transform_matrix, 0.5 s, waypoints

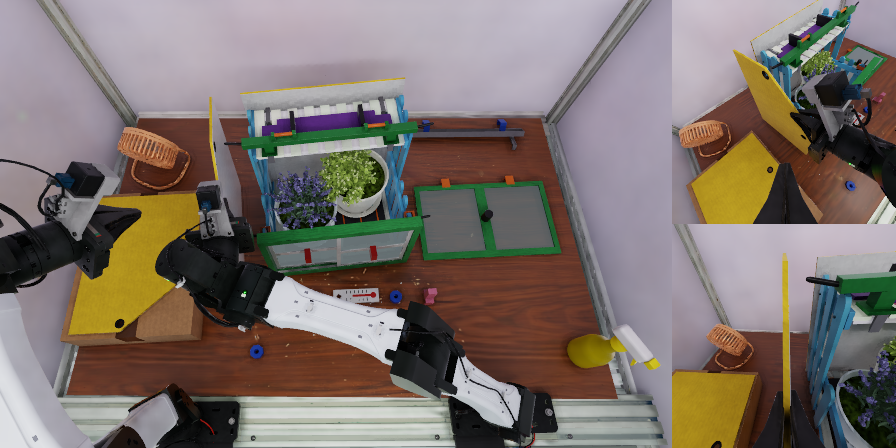R 349 211 242, 96 13 -24, 12 -99 -5, 5. L 270 302 361, 65 -52 -56, -67 -74 -8, 0. Camera 9 11 875, 42 0 -91, -2 -100 -1
right matrix: 0.247 0.120 0.962 0.349 -0.023 -0.991 0.130 0.211 0.969 -0.054 -0.242 0.242; gripper: 0.005
left matrix: 0.366 -0.671 0.645 0.270 -0.428 -0.737 -0.524 0.302 0.827 -0.084 -0.556 0.361; gripper: 0.000

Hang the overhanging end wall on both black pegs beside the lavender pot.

right matrix: 0.248 0.114 0.962 0.351 0.001 -0.993 0.118 0.206 0.969 -0.028 -0.247 0.244; gripper: 0.004
left matrix: 0.357 -0.770 0.528 0.295 -0.440 -0.638 -0.633 0.300 0.824 -0.006 -0.567 0.320
